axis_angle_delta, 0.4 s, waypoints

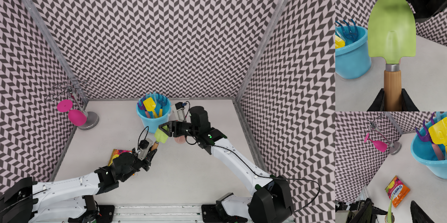R 304 -35 283, 37 87 -34, 56 -50 -66, 55. L 235 19 195, 73 -62 -29, -65 -76 0, 22. Camera -107 -58 881, 64 1 -77, 0 -100 -1

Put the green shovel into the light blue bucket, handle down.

right position: 0.5 0.3 0.0; rotation: 0.40 -0.90 -0.16 1.4; gripper: 2.9
left position: 0.0 0.0 0.1; rotation: 0.42 0.83 -0.36 0.4; gripper: 1.2
